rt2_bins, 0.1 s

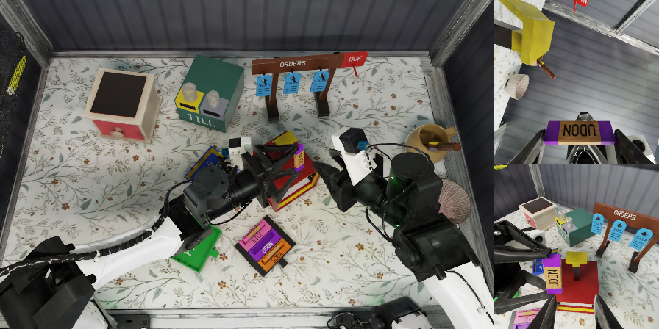R 288 -157 278, 71 56 -42, 61 -79 -2, 33. L 296 -96 257, 48 -88 -2, 31 15 94, 63. Camera 1 2 928, 40 -1 -92, -1 -100 1

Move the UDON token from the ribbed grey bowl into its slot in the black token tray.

0 130 121 124 114 134 128 161 125 130 123 139 135 128 109
